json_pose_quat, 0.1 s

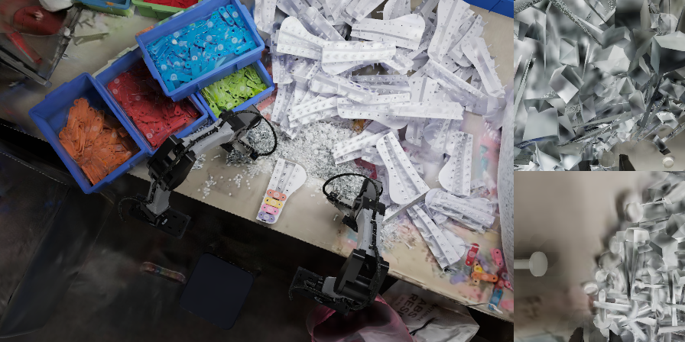R 270 -312 19, -2 -9 -100, 97 -23 0, 18. L 347 197 21, 4 18 -98, -97 24 0, 20. Camera 51 -40 1408, 16 7 -98, 41 -91 0
{"right": {"position": [0.270, -0.312, 0.019], "rotation": [0.028, 0.783, 0.621, -0.034], "gripper": 0.018}, "left": {"position": [0.347, 0.197, 0.021], "rotation": [0.070, -0.612, 0.786, 0.057], "gripper": 0.020}}

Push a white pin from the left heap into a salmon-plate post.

{"right": {"position": [0.270, -0.312, 0.018], "gripper": 0.019}, "left": {"position": [0.346, 0.197, 0.018], "rotation": [0.071, -0.612, 0.786, 0.055], "gripper": 0.019}}
